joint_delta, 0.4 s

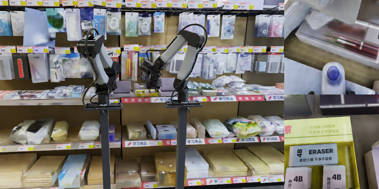R joints 52 72 25 -14 34 47, 229 -87 41, 69 -3 -72, -5 -100 -1, 38. L joints -22 54 11 -9 -32 -30, 239 228 37, 69 29 -66, 35 -93 -4, 36. Camera -1194 157 329, 97 -12 -22, -12 -99 0

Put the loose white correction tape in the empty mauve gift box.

R499523497503503498499 L498493498507506500499
